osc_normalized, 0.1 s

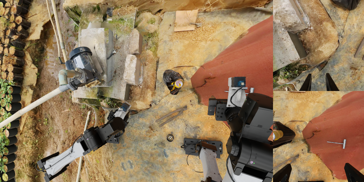R 279 -359 294, 46 -1 -89, 0 -100 2, 95. L 202 81 173, 42 -17 -89, -58 -81 -12, 27. Camera 303 -201 883, 1 30 -95, 0 -95 -30

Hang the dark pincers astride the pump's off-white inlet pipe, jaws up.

[0.000, 0.000, 0.000, 0.000, 0.000, 0.000, -1.00, -0.039, -0.069, -0.050, 0.026, 0.042, -0.049, 0.43]
